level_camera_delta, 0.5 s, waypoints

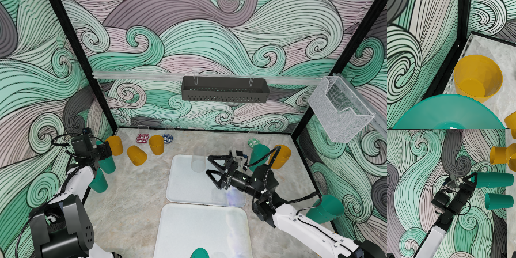R 65 570 359, -87 -2 50, 0 100 3, 92. L -438 673 517, -30 54 79, 94 0 35, 80. Camera 852, 1 72 69, 100 -1 0

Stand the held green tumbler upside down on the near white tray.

R502517504496501497501 L500500500500500500459
